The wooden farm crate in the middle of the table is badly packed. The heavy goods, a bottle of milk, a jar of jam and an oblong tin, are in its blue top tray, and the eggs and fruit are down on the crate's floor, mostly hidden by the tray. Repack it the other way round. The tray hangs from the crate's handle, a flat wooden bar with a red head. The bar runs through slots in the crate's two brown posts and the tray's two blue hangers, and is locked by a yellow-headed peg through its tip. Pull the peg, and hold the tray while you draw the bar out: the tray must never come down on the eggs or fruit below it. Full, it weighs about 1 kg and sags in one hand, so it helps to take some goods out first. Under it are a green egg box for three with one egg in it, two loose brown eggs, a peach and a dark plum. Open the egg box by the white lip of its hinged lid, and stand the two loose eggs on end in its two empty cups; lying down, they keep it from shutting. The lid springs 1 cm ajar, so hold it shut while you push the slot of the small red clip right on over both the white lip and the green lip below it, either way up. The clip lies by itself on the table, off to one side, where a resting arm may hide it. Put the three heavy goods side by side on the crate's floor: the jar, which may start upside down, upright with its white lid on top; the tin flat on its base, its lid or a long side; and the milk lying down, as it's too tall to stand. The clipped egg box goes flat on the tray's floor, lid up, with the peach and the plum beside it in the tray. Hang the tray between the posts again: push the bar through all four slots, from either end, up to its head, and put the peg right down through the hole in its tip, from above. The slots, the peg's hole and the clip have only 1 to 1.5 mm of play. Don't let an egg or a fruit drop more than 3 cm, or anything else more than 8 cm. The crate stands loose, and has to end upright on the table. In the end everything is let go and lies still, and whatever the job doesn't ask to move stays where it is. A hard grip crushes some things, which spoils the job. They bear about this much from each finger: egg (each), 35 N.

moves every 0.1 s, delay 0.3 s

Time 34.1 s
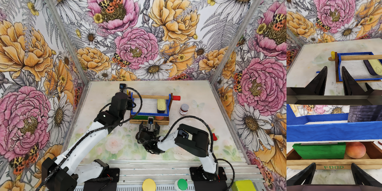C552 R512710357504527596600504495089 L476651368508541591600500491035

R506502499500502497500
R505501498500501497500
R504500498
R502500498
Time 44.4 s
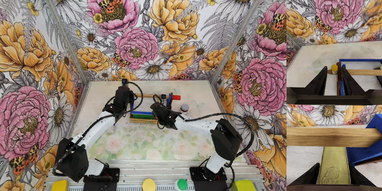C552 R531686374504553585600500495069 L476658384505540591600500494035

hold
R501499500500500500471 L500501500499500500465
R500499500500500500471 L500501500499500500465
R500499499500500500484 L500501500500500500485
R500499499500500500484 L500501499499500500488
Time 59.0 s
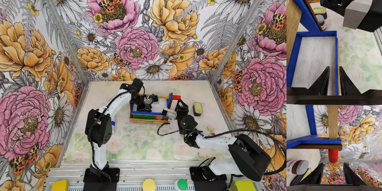C552 R557668370500500600500400500051 L514683363565576496494500400024

R498501513 L499522498
R498502512 L499516499
R498503511 L499511499
R498503512 L498509498
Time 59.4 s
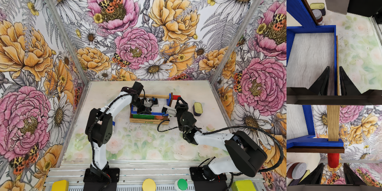C552 R557668375501501600499400501051 L514689363565576496493500400024

R498502512 L497509497
R498501512501499501500 L497509496
R499501510 L497509496
R499501506 L497508496
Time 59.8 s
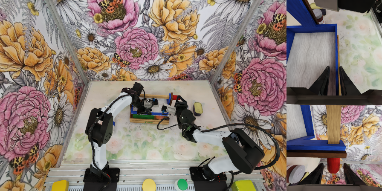C552 R557668378500501600499400501051 L514690363565576497493502400024

R499500504 L498504498
R499500503 L499502499
R499499503
R499500503
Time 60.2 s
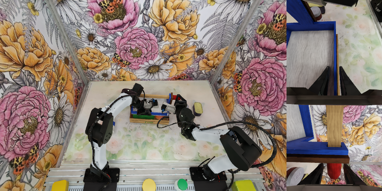C552 R557669380500502600499400502051 L514692362565576496493500400024

R500500502
hold
hold
hold
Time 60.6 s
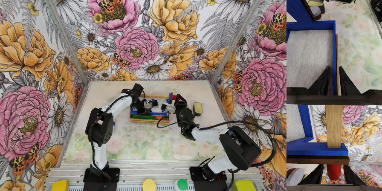C552 R556669380500501600500400501051 L514692362565576496493500400024

hold
hold
hold
R500502500500500499460 L499500501501500500476
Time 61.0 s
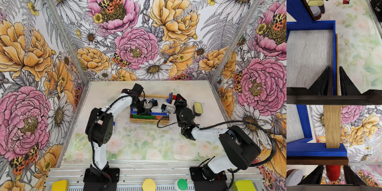C552 R556668380499500600500400500051 L514693362565576496493500400024

R500501500500500499460 L499500501501500500476
R500501500500500499468 L499500501501500500491
R500501500499500499471
R500501500500500499471
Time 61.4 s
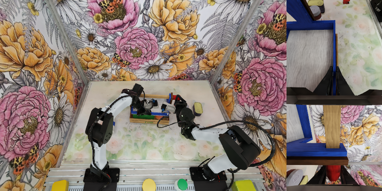C552 R556668380499500600500400500031 L514693362564576496494500400007

R500501499500500499471
hold
hold
hold
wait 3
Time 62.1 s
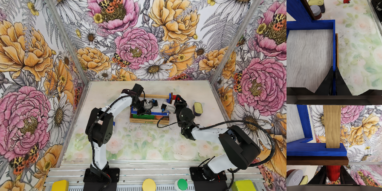C552 R556668381499500600500400500030 L514693362564576496494500400005

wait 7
R500500500 L500498500
R500499500 L500497501
R499499500 L500497501
L500496502
L500496501
L500496501
L501496501
L501496501
L501496502
L501497503
L501498503
L502498504
L502499504
L502499504
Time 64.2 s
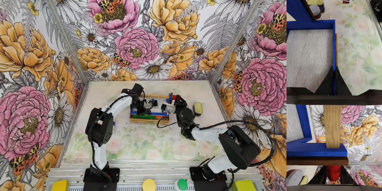C552 R556668380499500600500400500030 L513692362564577495494499400005

L502499504
L502499504
L502499504
L501499503
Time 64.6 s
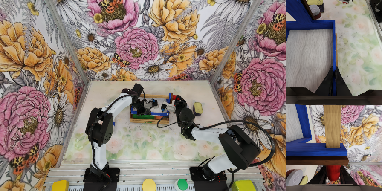C552 R556668380499500600500400500030 L513692362564577495494498400005

L501499503
R508499500 L501498503
R515499499 L501498503
R521499498 L501499503
R527500497 L501499502
R530501495
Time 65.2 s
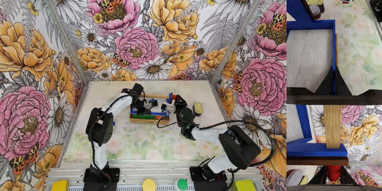C552 R556668381499500600500400500030 L513692362564577495493499400005

R531501494
R529501494
R527501495
R524501495
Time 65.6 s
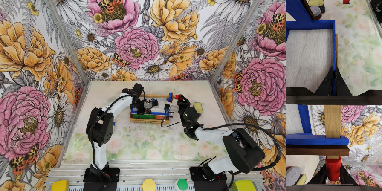C552 R562668381497501600499400501030 L514692362564576495494499400005

R521501495
R518501495
R514501495 L500499498
R511502495501502502490 L500499498
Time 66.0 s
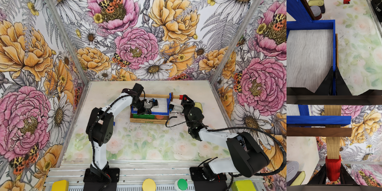C552 R568668381497501600499400501030 L514692363564576496493500400005

R510502495502502502490 L500499498
R509502495502502502490 L500499498
R508502496501502503490 L501499498
R508502496501502503490 L501498498
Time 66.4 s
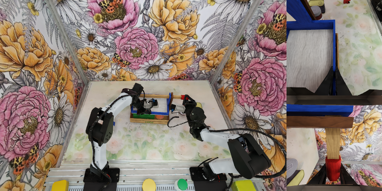C552 R570668380496501600498400501030 L514693363564576496493501400005

R506501496501502503490 L500498498
R504501497501501503490 L500498499
R501501498 L500498499
L500498499
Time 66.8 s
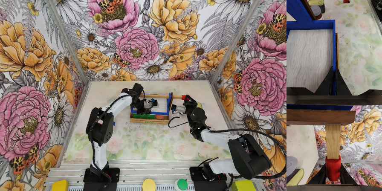C552 R571668380498500600498400500030 L513693363564577496493501400005

L500498499
L501498499
L501498499
hold
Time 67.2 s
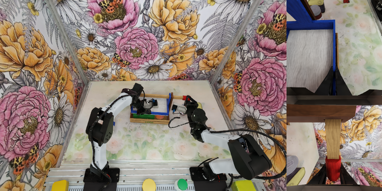C552 R572668379499500600499400500030 L513693363564577496493500400005

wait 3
R507499501
R515499501
R527499501
R534499499
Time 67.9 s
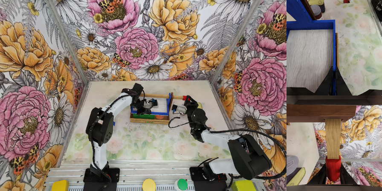C552 R573668379499500600500400500030 L513693363564577496494500400005

R539498498
R541498498500499499490
R542498498
R542499499
